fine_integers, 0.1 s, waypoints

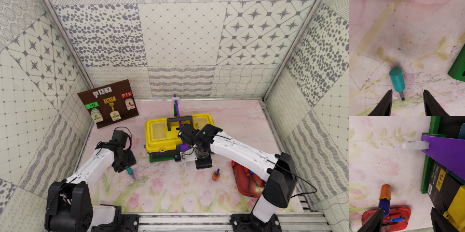R 234 -78 152, 17 -8 -98, 98 14 16, 67. L 243 273 65, 16 -7 -98, 45 -88 14, 44. Camera -107 29 895, 62 2 -78, 0 -100 -2
23444,-7819,15168,19512,22239,775,6669,24251,27283,6541,29375,7217,2125,4393

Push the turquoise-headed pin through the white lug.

20023,-11210,10961,18544,20236,-3011,6629,23686,28238,5966,29814,9617,315,4352
